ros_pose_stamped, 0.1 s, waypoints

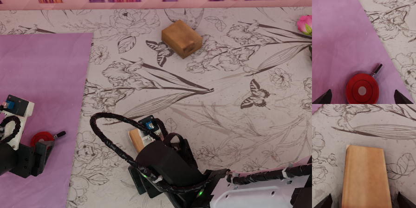R 291 38 22, 67 36 -65, 48 -88 1, 81. L 315 286 51, 70 -27 -66, -37 -93 -1, 77. Camera -3 -1 703, 53 5 -85, 2 -100 -4
right_pose: {position: {x: 0.2905, y: 0.0384, z: 0.0223}, orientation: {x: -0.880, y: -0.230, z: -0.405, w: 0.098}}
right_gripper: {position: 0.0810}
left_pose: {position: {x: 0.3153, y: 0.2862, z: 0.0507}, orientation: {x: 0.895, y: -0.172, z: 0.404, w: 0.071}}
left_gripper: {position: 0.0768}

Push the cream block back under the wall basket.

right_pose: {position: {x: 0.2948, y: 0.0414, z: 0.0220}, orientation: {x: -0.875, y: -0.231, z: -0.411, w: 0.111}}
right_gripper: {position: 0.0806}
left_pose: {position: {x: 0.2951, y: 0.2957, z: 0.0727}, orientation: {x: 0.897, y: -0.182, z: 0.395, w: 0.076}}
left_gripper: {position: 0.0777}
